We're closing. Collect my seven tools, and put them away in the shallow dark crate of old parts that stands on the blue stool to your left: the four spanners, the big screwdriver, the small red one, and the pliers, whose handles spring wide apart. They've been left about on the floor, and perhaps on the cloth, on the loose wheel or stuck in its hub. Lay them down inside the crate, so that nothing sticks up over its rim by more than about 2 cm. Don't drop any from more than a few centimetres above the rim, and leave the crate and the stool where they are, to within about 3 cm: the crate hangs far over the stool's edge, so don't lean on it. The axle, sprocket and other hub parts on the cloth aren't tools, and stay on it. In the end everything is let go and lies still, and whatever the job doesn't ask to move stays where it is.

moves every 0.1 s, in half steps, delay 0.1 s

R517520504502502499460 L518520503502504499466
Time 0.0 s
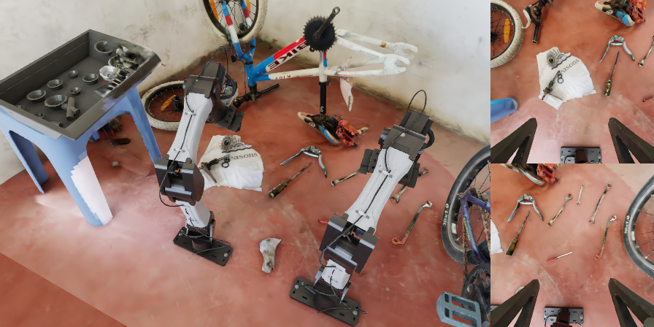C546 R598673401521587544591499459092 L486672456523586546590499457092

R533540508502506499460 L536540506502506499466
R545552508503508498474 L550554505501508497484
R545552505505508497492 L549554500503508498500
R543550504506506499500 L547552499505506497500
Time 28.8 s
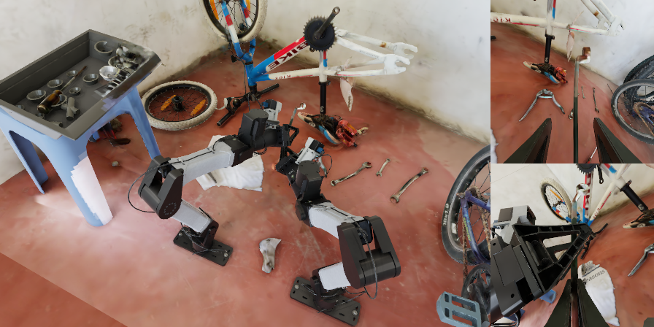C546 R533683441478497597571568518009 L540677455576526560564451441054

L501484502
L501486502
L500492500
L500496500
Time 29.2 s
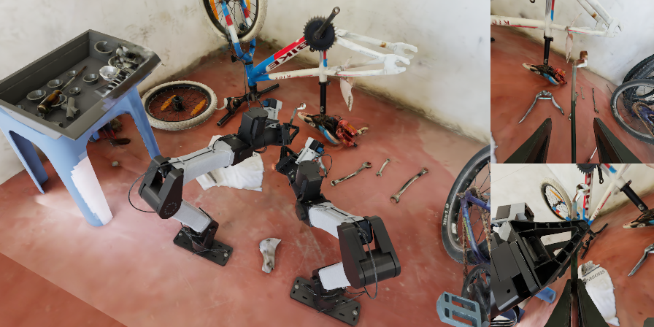C546 R533683441478497597571568518009 L540676455576525560563451440054

hold
L500498500500498500460
L500498500500500500460
L500500500500500500467
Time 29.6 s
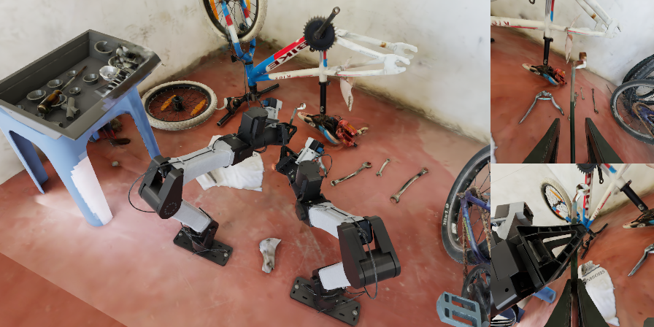C546 R533683441478497597571568518009 L540675455576524560563451440024

L500502500498500501485
hold
hold
hold
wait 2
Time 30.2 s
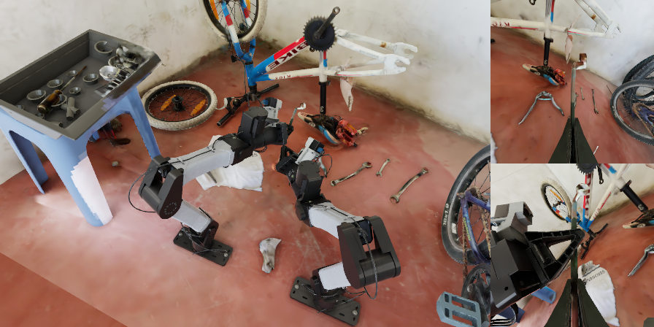C546 R533683441478497597571568518009 L540675456576524560563451440004

hold
hold
R500500500499500498537
R500500500499500498537
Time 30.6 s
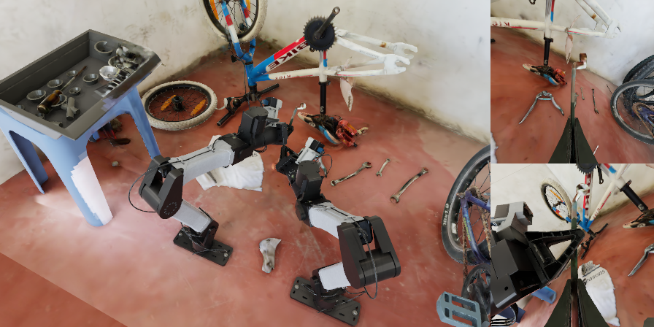C546 R533682441478497597571568518015 L540675456576525560563451440004

R500500500500500500523
R496498498
R496498498
hold
R518500496499504498500 L476502510507492512497
R541504494497508495500 L450502521515484524497
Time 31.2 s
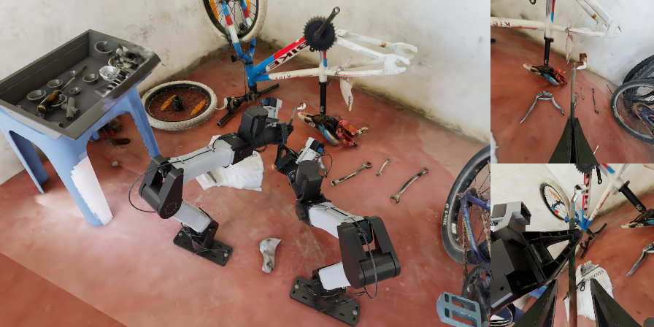C546 R533683441478498598572568517044 L540675456576525560564452440004

R558506495493512493500 L426492529521480534497
R567512499490516492500 L413472535526478535497
R563526503485516491500 L411444531533478534497
R562530509483514492500 L411426527533480531497
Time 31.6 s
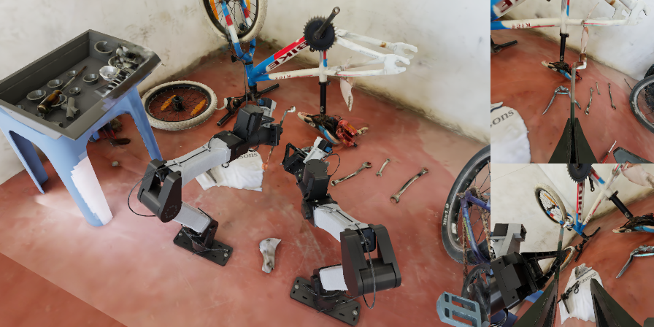C546 R541683440484501599574566511044 L530679459566536566575465444004

R546518507489510493500 L433434518528486523497
R542512507491510494500 L435432517527488521497
R545518508489510493500 L432434511525488525497
R545520508487510494500 L435438509523488521497
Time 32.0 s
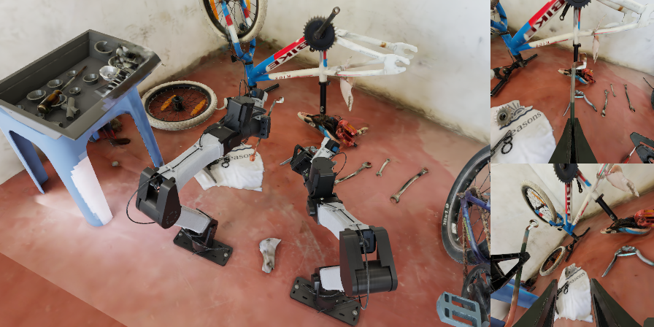C546 R548686442490507599577564503044 L520671462556537574583481447004

R546522509487510494500 L437424504524488520497
R544524510487510494500 L432422500524486523497
R542528512485510495500 L434424500523486521497
R543536513482510494500 L431420498525486522497
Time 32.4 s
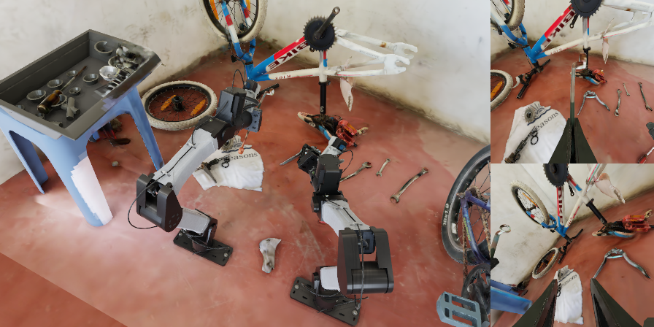C546 R556686443496512599579561496044 L510661463547537580587496451004

R546540514480512494500 L429420495524486523497
R546540514482512494500 L430422494522486524497
R548538513482510494500 L433418490522486524497
R550540512481510495500 L431418486522486524497
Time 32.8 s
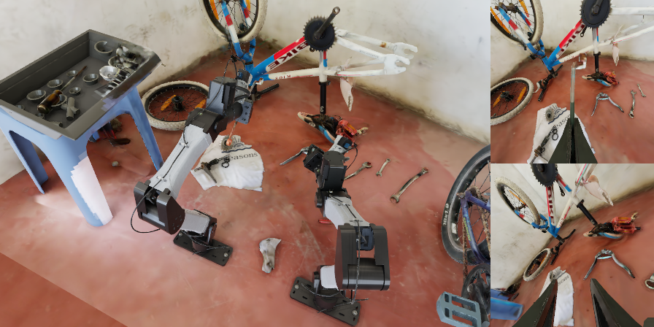C546 R562689444501518598580559489044 L501651462539536585589509456004

R547540511481510495500 L433422487522486524497
R544540510482510494500 L432424485520484525497
R546542509482510494500 L433426483518484526497
R547542508481510495500 L435430486517482524497
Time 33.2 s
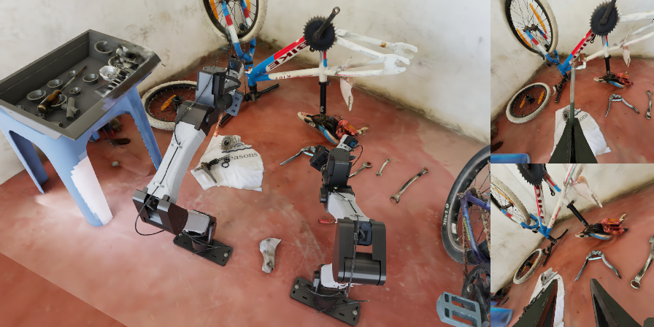C546 R568691446505522597581556483044 L492641460531532590590520462004

R549542507481510495500 L435434486517482527497
R549540507482510497500 L432436485517480527497
R546540507483510496500 L436438483516482526497
R548542506482510497500 L435436482515480528497
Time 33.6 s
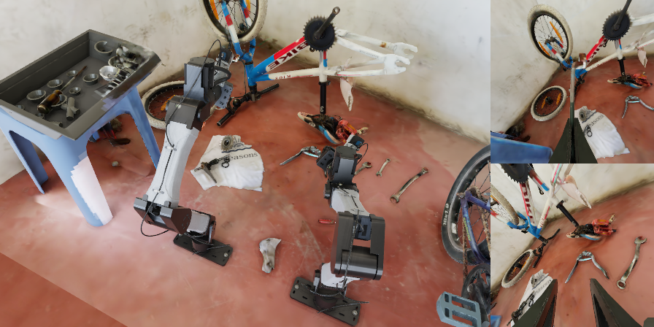C546 R575694447510528596581553476044 L483629456520526594590533472004

R550544505481510495500 L435440482513480529497
R548542506482510497500 L439444486512480528497
R549544503482510497500 L436444483512478530497
R551544504482510497500 L433442483510476531497
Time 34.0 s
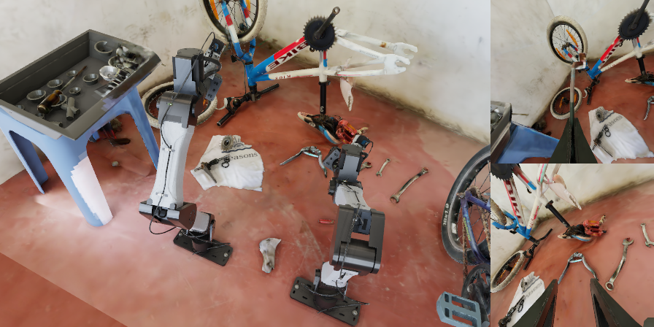C546 R581696448515532593581549470044 L473619453508521597588545483004

R548542501482510497500 L437448485509476530497
R550544502482508497500 L438448487510474531497
R552544501482510497500 L433448487508472532497
R547544499482508497500 L440456490506474529497
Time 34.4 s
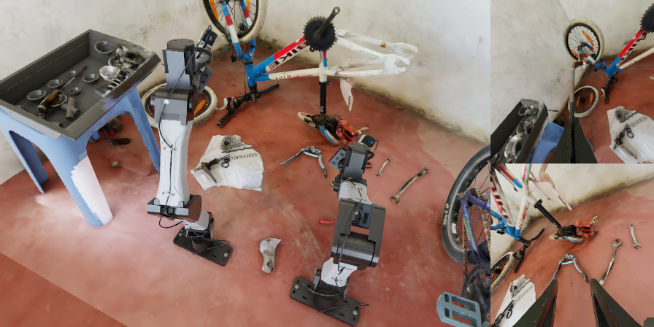C546 R588699449520537591581546464044 L464609451494515599582557496004

R548546498482510497500 L435458493504474530497
R556546499482510497500 L430458496502470534497
R547544497483510499500 L446466500501478528497
R549546496480510498500 L443470507499478529497
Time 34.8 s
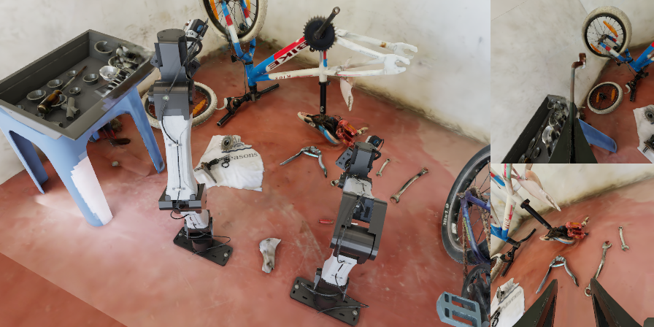C546 R596702449525541588581541458044 L453600450476507597572568513004

R555546497480510498500 L434470510497474530497
R549542496482510497500 L449476508497480525497
R552546494482510497500 L447482514496482524497
R557548493479510496500 L437482515495480526497
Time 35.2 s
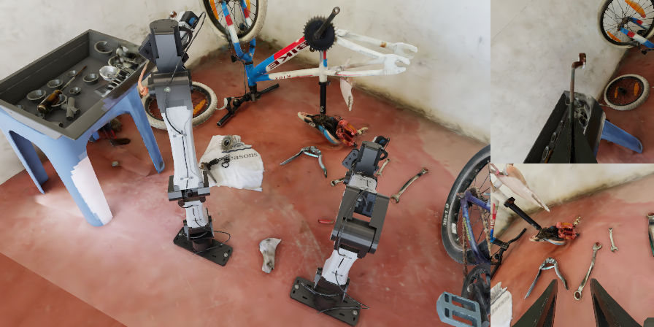C546 R602705450528545585580537454044 L443596452463505593561576521004

R569552493479512496500 L425480520495478526497
R570556492477514498500 L424484526492480526497
R569556490476514496500 L425490523490482522497
R571556489476514496500 L426494522489484521497
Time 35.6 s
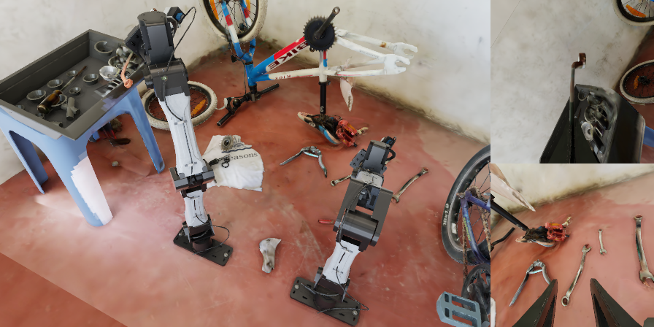C546 R610708450532549581579533448044 L431595457451504587551583525004

R573556488476514496500 L425500520490486518497
R573556485476514496500 L425504520489486516497
R572558484475514497500 L426512517487488513497
R569560483475514497500 L426518517486490511497
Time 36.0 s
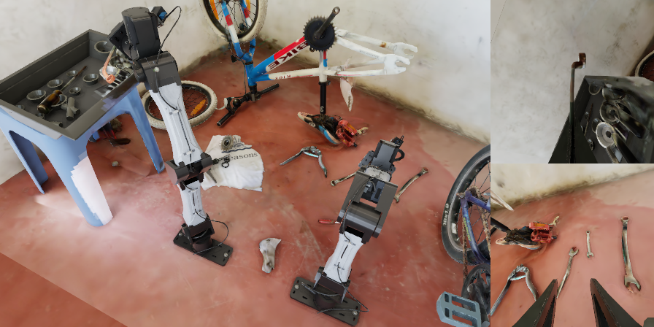C546 R620712450537554575577527443044 L417596460442505582542587524004

R569560483476514499500 L427522515486490508497
R569562483476514499500 L429524511486492508497
R570564480476514499500 L431530510484492505497
R569566479476514499500 L429540511483492503497
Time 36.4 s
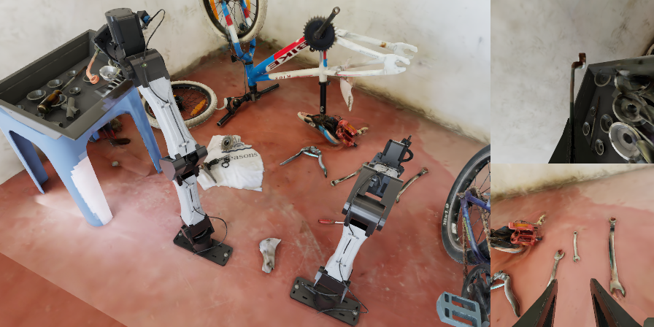C546 R630716450542559569575520437044 L404600462437509577538590521004

R566568478474514500500 L430550512481494500497
R565570479474514500500 L431556510479494496497
R564572477474512500500 L433564509477494493497
R562574476474512500500 L435570509476496491497
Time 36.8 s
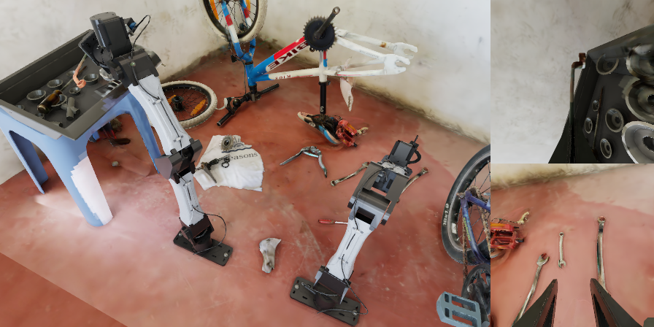C546 R640722450546564562573513432044 L392608464433519572539591513004

R545564474479510501500 L460544504483498496497
R539564476479510501500 L473538498486498497497
R536560478479510501500 L478538495487498494497
R537562477479512501500 L472548496483496492497
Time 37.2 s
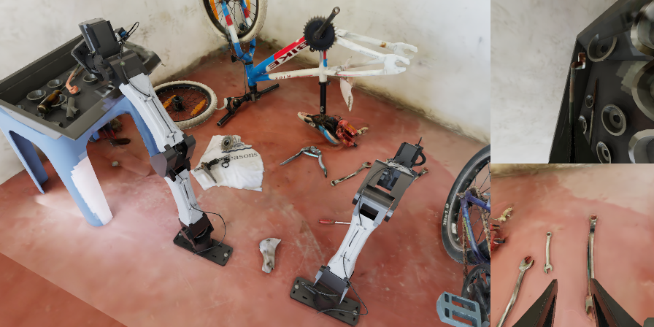C546 R646726449548566557571508431044 L386615464433526569542591507004

R529558475482510502500 L476540499487498494497
R525558473483510503500 L478536502488498496497
R525554475485510502500 L483532496490498495497
R523554476486510504500 L486534497489498493497
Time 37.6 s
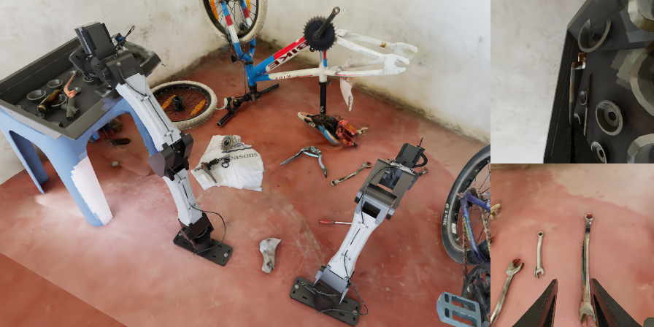C546 R649729449550568554570505429044 L384619464433532567544590502004

R520554476486508504500 L485538498489498493497
R520552476486508504500 L484534501490498495497
R521550477486508504500 L485530498490498495497
R521550477486508504500 L485530498490498495497
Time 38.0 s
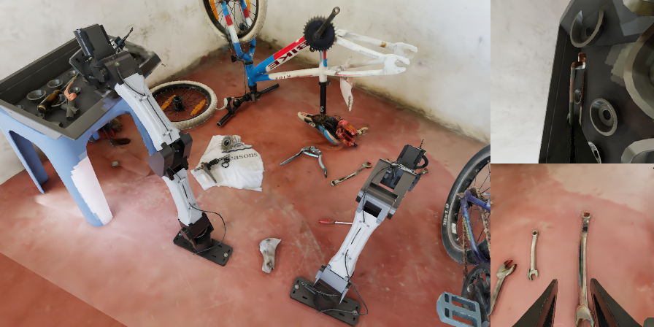C546 R651732449551568552570503428044 L383623464434537565547588499004

R519550477486508504500 L482530497490498495497
R513550475486508504500 L486516497494498499497
R510546475487508506500 L491506494
R509544476487508506500 L496502493
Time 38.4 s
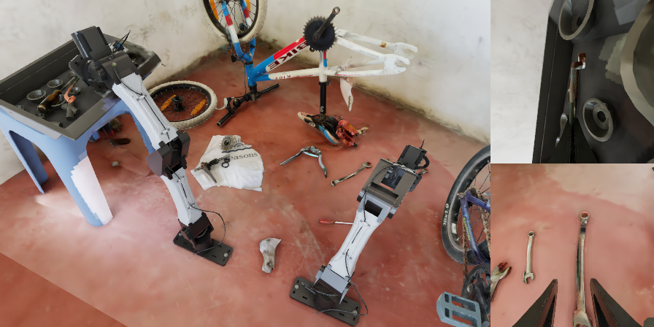C546 R652733449551569551569502428044 L381627464435541564550586496004

R510542478489508505500 L496502493
R510542478489508505500 L496502493
R506538480490506504500 L498500492
R503524486493504504500 L499500494
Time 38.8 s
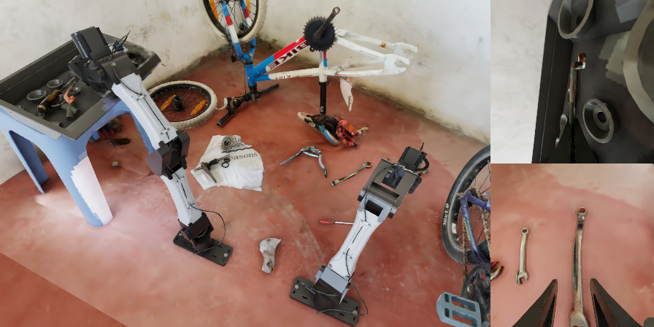C546 R653736447552571548568500427044 L381628464435541564550586496004

R500510493 L501498494
R501504497 L505492492
L505488492
L504490495
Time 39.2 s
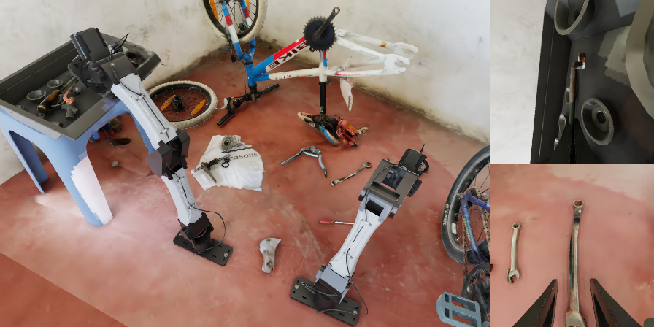C546 R653738446551573546567499426044 L380628464435542563550586495004

L502494499
hold
hold
hold
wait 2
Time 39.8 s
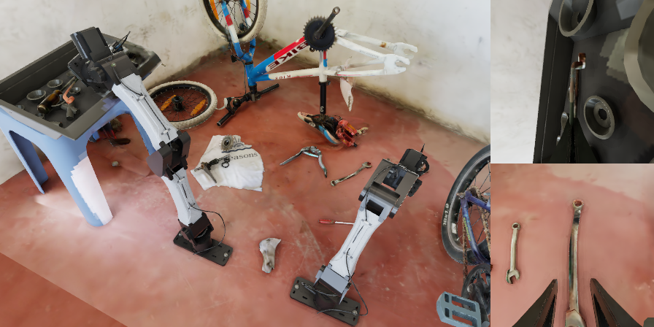C546 R654738446551573546567499426044 L381627464434540563549587496004

L498506501
L498506501
L499508503
L499508503497500499540
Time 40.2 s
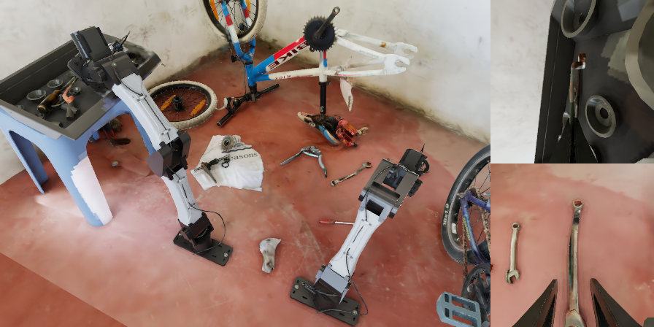C546 R654738446551573546567499426044 L381626463434540564549587496004

L498508501497500499540
L499506503499500498526
L499506503
L499506503
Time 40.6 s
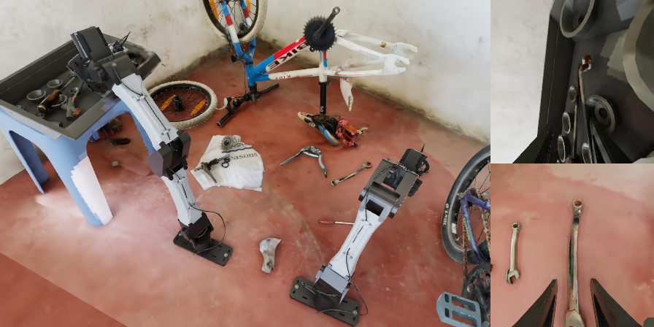C546 R654738446551573546567499426044 L381627463434540564549587496044

L499506503
L499504503
hold
L519458500514504508500
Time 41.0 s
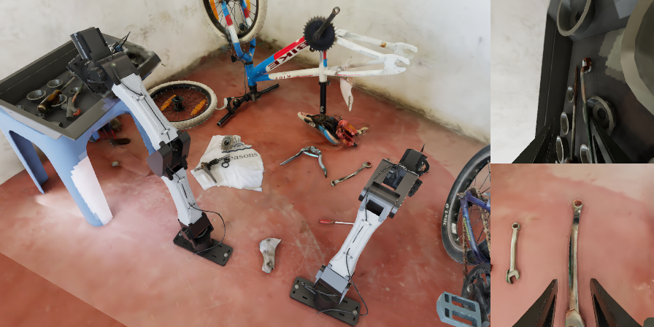C546 R654738446551573546567499426044 L381628464434541563549587495045

L539416499529510513500
L568390496538516516500
L594376496544520515500
L608392499540524508500
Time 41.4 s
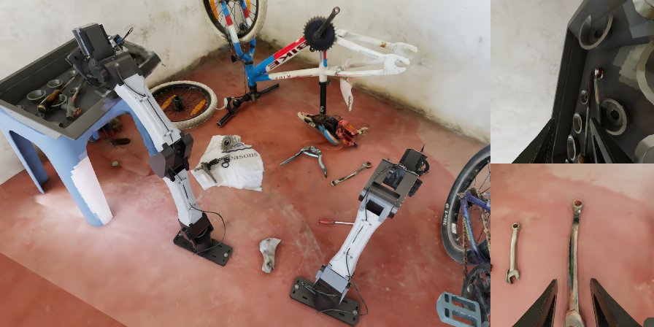C546 R654738446551573546567499426044 L385616463433527569542591505045

L605420506533528501500
L592448516526528493500
L590458520523526491500
L565472514516520492500
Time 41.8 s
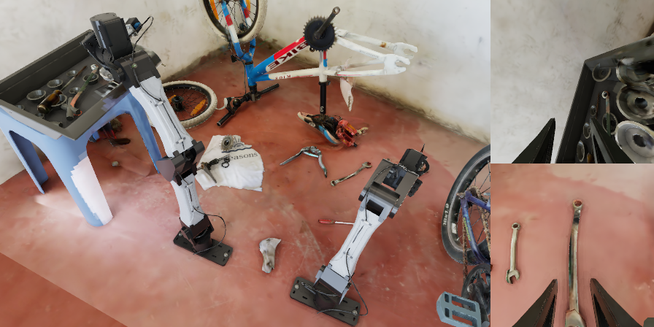C546 R654738446551573546567499426045 L402603464443512582540590515045

L568474507515520491500
L577478507513522487500
L591486514511526484500
L594494515509526480500
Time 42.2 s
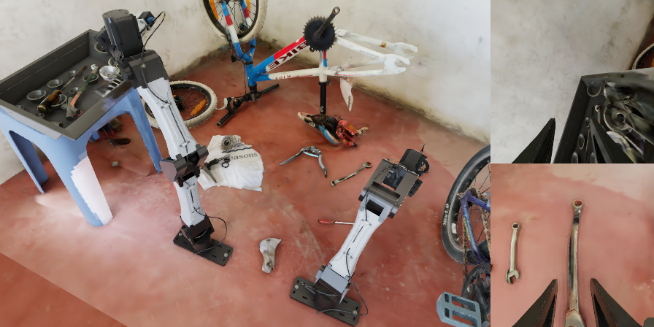C546 R654738446551573546567499426045 L414600466453509588546588515045

L594500515506526480500
L592508512502526477500
L586520513499524475500
L582526518496522474500
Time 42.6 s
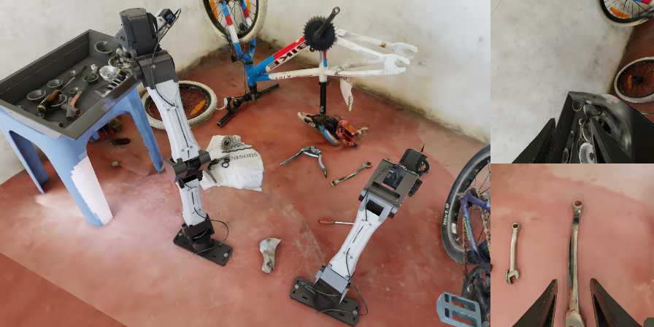C546 R654738446551573546567499426045 L429600469468511594555583509045

L578534520490520473500
L574542520488518472500
L569540521487516475500
L569542521485516476500
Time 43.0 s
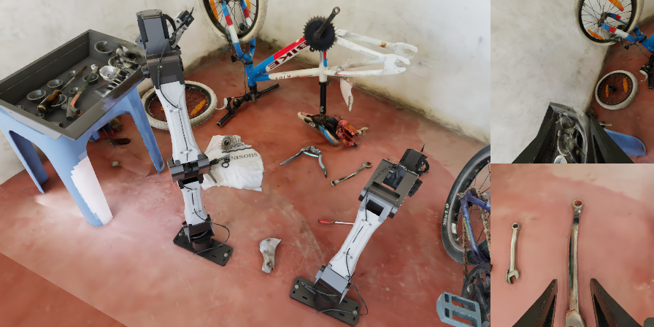C546 R654738446551573546567499426045 L444605471483519597564576496045

L568548519483514476500
L567548522482514478500
L566554523479512480500
L566556523477512481500
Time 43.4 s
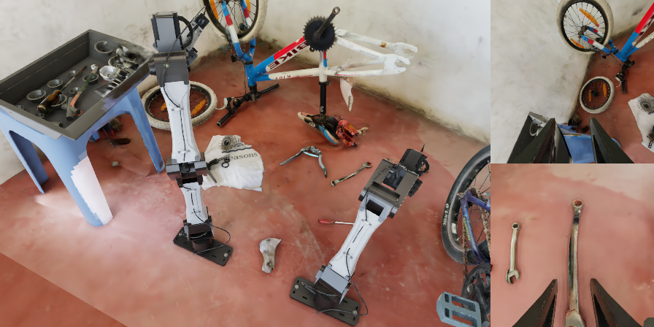C546 R654738446551573546567499426045 L455610473494527596570570484045

L566558527477510481500
L566562530475510482500
L567564529474510485500
L567564529474510488500
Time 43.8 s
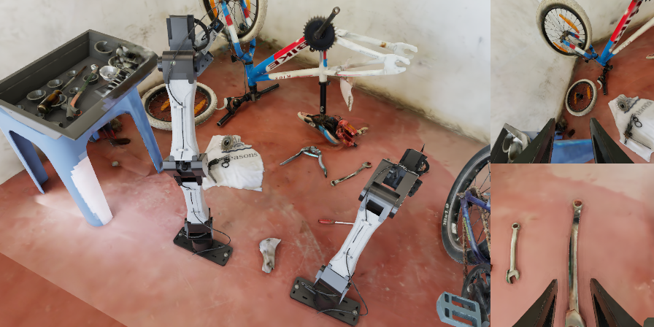C546 R654738446551573546567499426045 L469618475507537592572562469045

L569564528474508488500
L571564527475508490500
L571564527476506491500
L570564525474506492500
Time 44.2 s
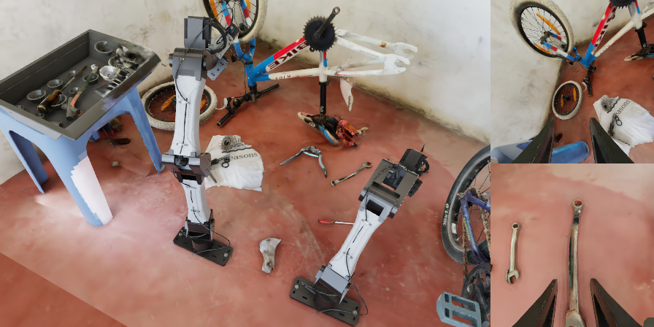C546 R654738446551573546567499426045 L480624477515545588572556459045

L571562524477506493500
L572562526478504495500
L573558523481504495500
L574556525481504495500
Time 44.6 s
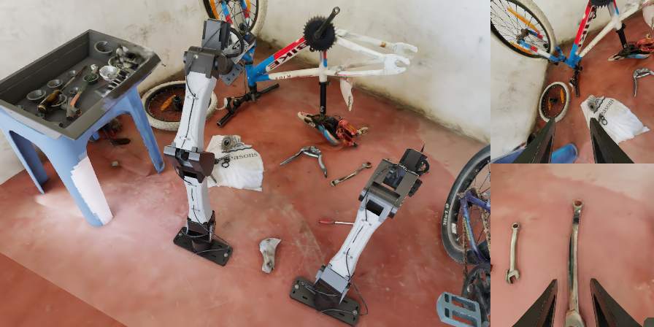C546 R654738446551573546567499426045 L494633478523554581570549448045

L574558525481504495500
L576560524482504497500
L577558523483502496500
L578558520483502496500
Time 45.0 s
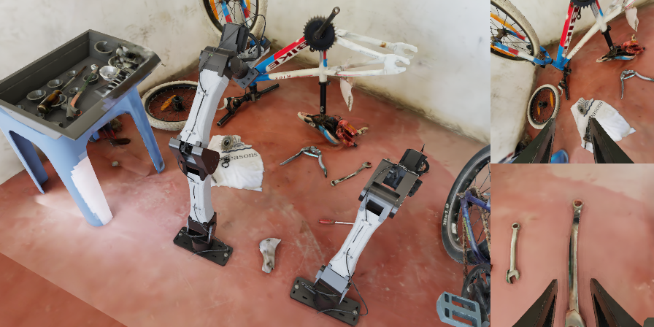C546 R654738446551573546567499426045 L506640480528559576567544441045

L576562521485502498500
L576564521485502498500
L577564518485502498500
L578564516485502498500
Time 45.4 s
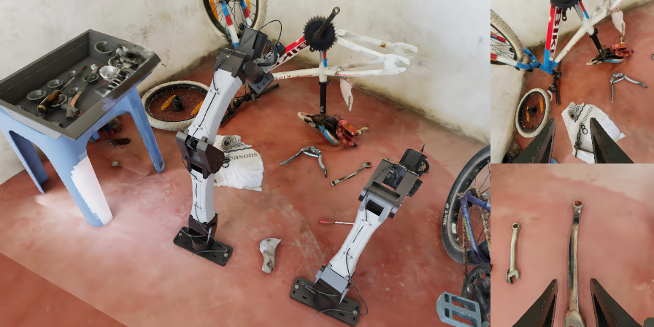C546 R654738446551573546567499426045 L517646481531562572566540436045

L578566516486502499500
L578568513486500499500
L577570511486500499500
L577572511487500498500
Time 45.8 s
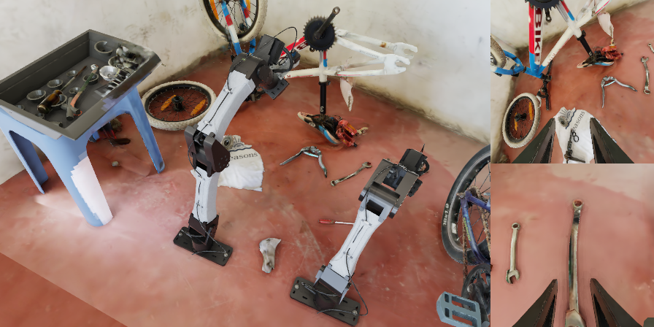C546 R654738446551573546567499426045 L530653482535565568564536432045

L575572510487500498500
L574574509486500499500
L574578506486500499500
L576580505486500499500
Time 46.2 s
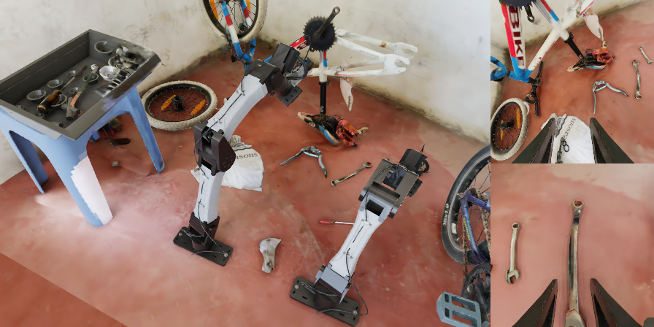C546 R654738446551573546567499426045 L543662483539567564563532429045

L575582503486500499500
L572582503487500501500
L571584501487500501500
L570584499487502501500
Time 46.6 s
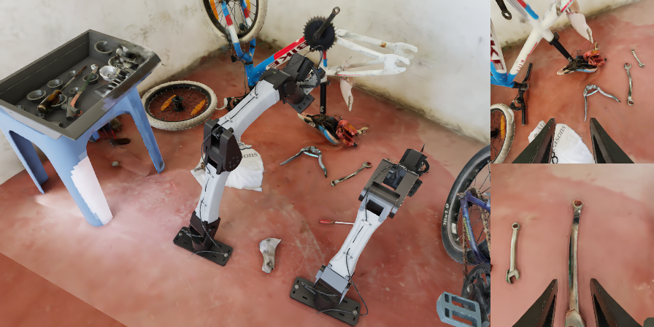C546 R654738446551573546567499426045 L553669482541568560562528427045

L570586499487502501500
L569588497486502499500
L570592495486502499500
L569594490486502499500
